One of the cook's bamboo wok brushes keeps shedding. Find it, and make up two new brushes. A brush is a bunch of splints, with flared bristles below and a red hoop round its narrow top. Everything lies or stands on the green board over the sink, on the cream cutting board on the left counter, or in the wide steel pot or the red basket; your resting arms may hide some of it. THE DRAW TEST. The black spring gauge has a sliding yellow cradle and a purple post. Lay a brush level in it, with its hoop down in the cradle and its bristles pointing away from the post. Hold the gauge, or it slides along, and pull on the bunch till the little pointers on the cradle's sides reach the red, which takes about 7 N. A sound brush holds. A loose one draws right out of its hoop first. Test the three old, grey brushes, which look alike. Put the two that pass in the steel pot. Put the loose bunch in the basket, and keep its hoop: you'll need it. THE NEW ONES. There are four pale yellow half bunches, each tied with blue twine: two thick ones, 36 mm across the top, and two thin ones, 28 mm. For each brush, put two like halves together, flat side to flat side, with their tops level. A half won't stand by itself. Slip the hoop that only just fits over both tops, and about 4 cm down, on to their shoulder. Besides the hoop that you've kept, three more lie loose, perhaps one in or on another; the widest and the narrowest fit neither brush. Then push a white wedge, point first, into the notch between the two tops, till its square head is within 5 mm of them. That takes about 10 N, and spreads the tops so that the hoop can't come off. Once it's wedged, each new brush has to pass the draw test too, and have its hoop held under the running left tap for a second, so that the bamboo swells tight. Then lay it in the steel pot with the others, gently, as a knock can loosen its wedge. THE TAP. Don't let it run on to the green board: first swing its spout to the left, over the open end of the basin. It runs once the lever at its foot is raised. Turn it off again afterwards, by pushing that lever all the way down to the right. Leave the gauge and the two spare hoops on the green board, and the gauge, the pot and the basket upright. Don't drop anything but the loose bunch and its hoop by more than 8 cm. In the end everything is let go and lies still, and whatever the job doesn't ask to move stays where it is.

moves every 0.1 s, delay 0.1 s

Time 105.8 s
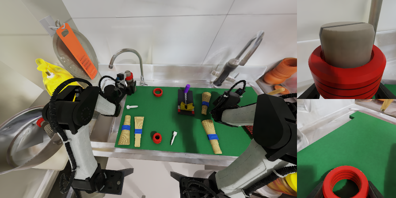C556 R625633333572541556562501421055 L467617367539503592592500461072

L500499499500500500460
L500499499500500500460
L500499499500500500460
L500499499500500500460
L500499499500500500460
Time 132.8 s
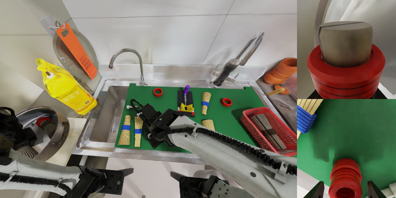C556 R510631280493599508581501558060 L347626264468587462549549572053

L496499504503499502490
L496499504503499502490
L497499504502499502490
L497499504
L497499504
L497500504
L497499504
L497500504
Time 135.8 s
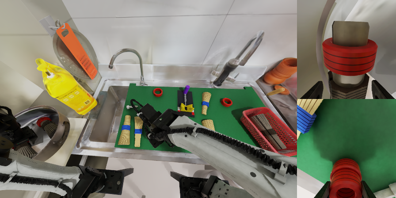C556 R510631280493599508581501558040 L346625265467587464548548574066

R506482495497500497490 L529449515498500496500
R504475496 L543444517502504495500
R501469499 L554444512505506493500
R499468503502500501490 L568451507506510491500
R498469506503500503490 L573457508508512490500
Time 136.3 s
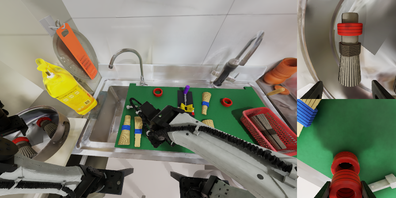C556 R511627279496600505581500558040 L357601270465589469552545572066

R500475512504502504490 L580470513506515490500
R500478518505503504490 L585483516504518489500
R503482523505505505490 L588498514501519489500
R504485526504506505490 L588507512500519490500
R505488530503507505490 L585515513501519490500
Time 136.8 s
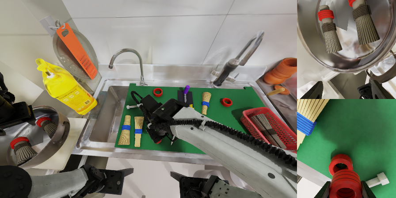C556 R512622284495600507584501555040 L386584277462592488570537561066

R502489534503507505490 L583519516503519491500
R500491534504506504490 L581528524504519488500
R500493532506505504490 L580535531504519486500
R499495529508504504490 L578542534503518484500
R498497529509504504490 L578546537502517483500
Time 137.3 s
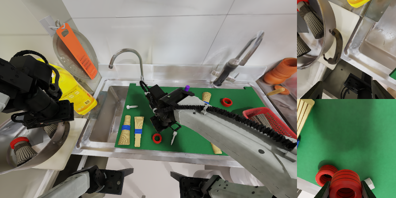C556 R516622293494599510589501546040 L419588285470595505590527534066

R496503526508502504490 L579548536502515482500
R496509521506502503490 L581550534500514481500
R497515515504501502490 L583554526496513482500
R499520508503500501490 L585556518494513482500
R501520505 L576556509494511485500
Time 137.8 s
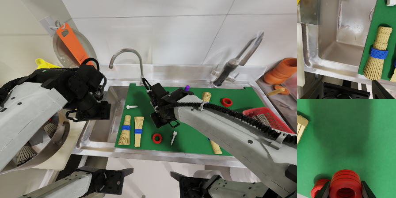C556 R515625299492598515590501543040 L448602294489599509599511507066

R501518503501500501490 L566557503494509487500
R502513503500500500490 L540555496493503493500
R503511501 L519554490492500498500
R502507501 L507540493494498499500
R501504502 L505528496495498499500
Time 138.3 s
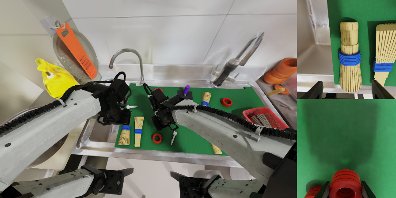C556 R516632297493599514590500543040 L464618293497600503600503496066

R499500505 L507519500497498498500
R499499505 L507517499497498498500
R500499504 L506518497496498499500
R500499504 L506518497496499499500
R500500503 L505515496496499499500
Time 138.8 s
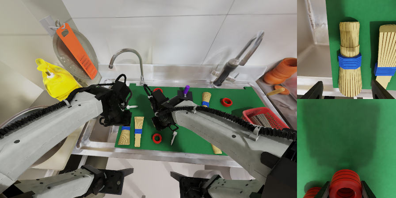C556 R516632297493599514590500543040 L464620293498600503600503497066

R500500502 L504509497
L503503499
L502501500
hold
hold
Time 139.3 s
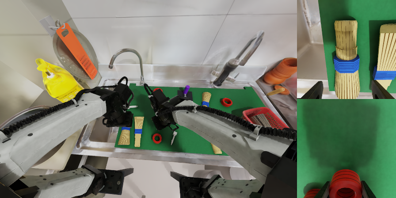C556 R516632298492599515590500543040 L466624293499600500600501498066

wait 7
R500503500497501498490 L499506500
R501507501495501497490 L499513500
R501510501494501497490 L498519501
R499507504496501498490 L499519503501499500500
R498501504 L500513506
R497497504 L501510507503499499500
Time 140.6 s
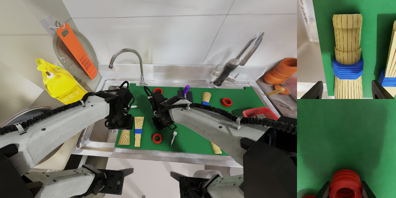C556 R517637298495599510590500543040 L465629291498600497600502498066

R497497503 L501509507503499499500
R497497503 L500510506
R497497503 L500509505
R497497503 L500509505
R498497502 L500508505
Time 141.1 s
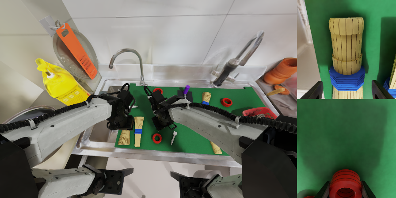C556 R517637299495599510590500543040 L465633292498600498600502498066

R499497500 L500508505
R500498499 L500505505
L500503505
L500501504
L499501503
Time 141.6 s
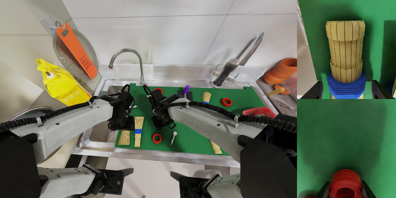C556 R517636299495599510590500543040 L465636292498600499600502498066

L499501503
L499501502
L499500502
hold
hold
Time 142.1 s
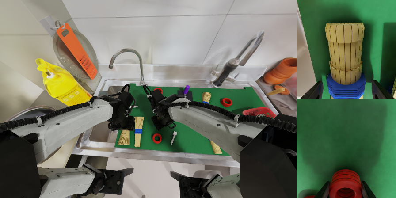C556 R517636299496599510590500543040 L466636292498600499600502498066

hold
R499499500501501500520 L500500500500500500460
R500499500501501500520 L500500500500500500460
R499499501500501500518 L500500500500500500460
R500500501 L500499500500500500460
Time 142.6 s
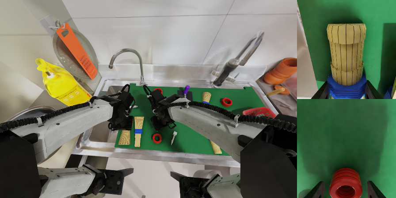C556 R517636299496599510591500543059 L466636293498600499600502498046

L500499500500500500460
L500499500500500500460
R503489492496500499500
R507478485493499497500
R509464487495500501500
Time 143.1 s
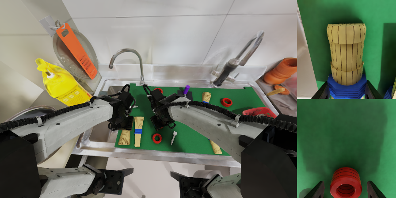C556 R517635299496599510591500542059 L466636293498600499600502498046

R512455491498500506500
R532454496504502514500
R549456501510503521500
R568468493515505522500
R573481484518505520500
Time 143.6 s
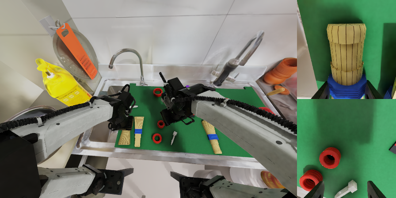C556 R530620299486598513594509533059 L466636293498600499600502498046

R570491479522507516500
R568495481526509512500
R565496481531510506500
R563496482535510500500
R555493486535506491500
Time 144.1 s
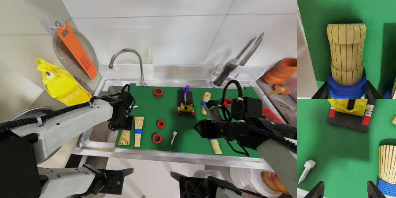C556 R563618288479591537598519509059 L466636293498600499600502498046

R550490490534503484500
R539495496528499480500
R533503498522498480500
R514517502513495487500
R500527504507493494500
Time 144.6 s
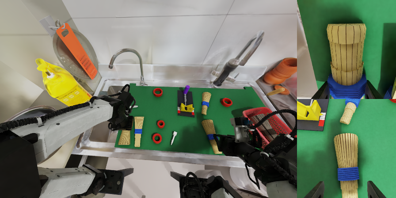C556 R585621278500576565600506493059 L466636293498600499600502498046

R496518507506493496500
R498507508506494496500
R500497510507495495500
R499496509507495495500
R498498508506495496500
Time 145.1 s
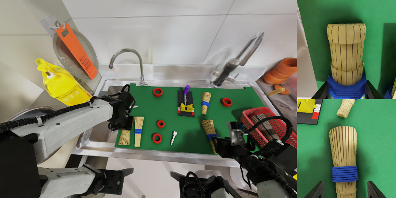C556 R585627278501575566600504494059 L466636293498600499600502498046

R497499507505495497500
R497499505504495498500
R498498504503496498500
R499499502502498499500
R499500501
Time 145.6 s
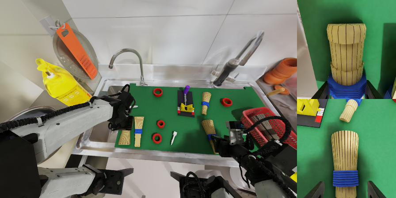C556 R585626280500572569600502498059 L466636293498600499600502498046

hold
hold
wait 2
R500506500500500500507
R500512500500500500507
R500517501
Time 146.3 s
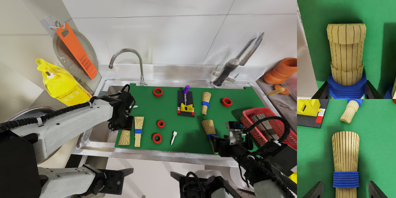C556 R584627280500572570600501499064 L466636292498600499600502498046

R501515503
R502510504
R504507504
R505506504
R504508503
